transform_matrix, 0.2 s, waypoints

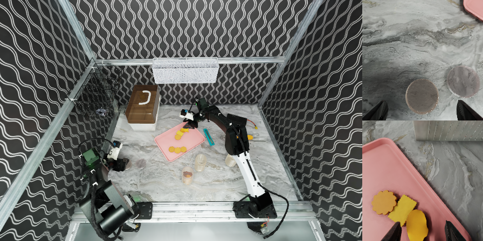R 508 32 71, 6 75 -66, 100 -6 2, 49. L 248 396 95, 62 -17 -77, -27 -96 0, 76. Camera -120 53 893, 63 0 -78, -1 -100 -1
right matrix: 0.029 0.998 0.060 0.508 0.655 -0.064 0.753 0.032 0.755 0.018 -0.655 0.071; gripper: 0.049
left matrix: 0.739 -0.268 0.618 0.248 -0.204 -0.963 -0.174 0.396 0.643 0.003 -0.766 0.095; gripper: 0.076

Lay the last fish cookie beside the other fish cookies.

right matrix: 0.039 0.998 0.052 0.507 0.661 -0.065 0.748 0.032 0.749 0.005 -0.662 0.064; gripper: 0.050
left matrix: 0.738 -0.268 0.619 0.248 -0.205 -0.963 -0.173 0.396 0.642 0.001 -0.766 0.095
